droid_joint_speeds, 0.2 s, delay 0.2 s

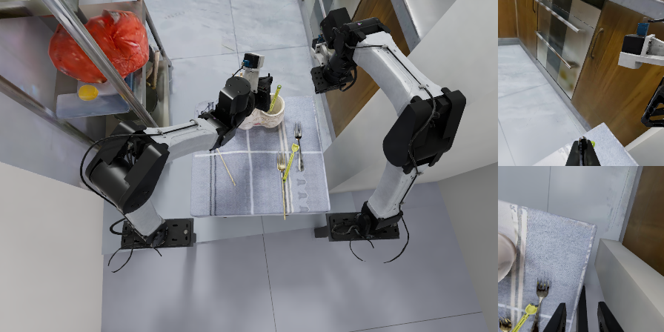R joints 15 114 102 -70 0 0, 401 -199 136, 14 3 -99, 26 -97 0, 28. L joints -41 104 56 33 -3 -17, 404 -34 180, 76 -60 -26, -54 -80 26, 5. Camera -43 43 804, 30 -2 -96, -4 -100 1

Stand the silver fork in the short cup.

[0.00, 0.00, 0.00, 0.00, 0.00, 0.00, 0.69, 0.00, -0.24, -0.09, -0.17, -0.01, -0.04, 0.79]
